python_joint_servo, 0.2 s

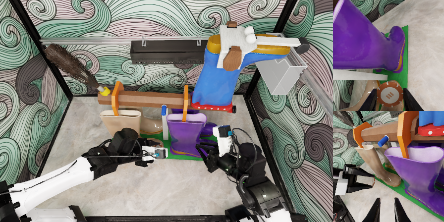R joints 17 32 43 -30 -25 14, 205 -168 296, 71 65 -27, 55 -75 -37, 21. L joints -50 73 54 -15 6 50, 242 -10 213, 45 -70 -56, -80 -4 -60, 38. Camera -127 -56 888, 64 1 -77, 0 -100 -1
right.servo_j([0.289, 0.551, 0.758, -0.528, -0.434, 0.249])
right.gripper.move(0.021)
left.servo_j([-0.880, 1.273, 0.944, -0.266, 0.108, 0.878])
left.gripper.move(0.038)

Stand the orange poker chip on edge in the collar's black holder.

right.servo_j([0.283, 0.548, 0.757, -0.517, -0.443, 0.261])
right.gripper.move(0.020)
left.servo_j([-0.919, 1.342, 0.995, -0.108, 0.120, 0.976])
left.gripper.move(0.036)
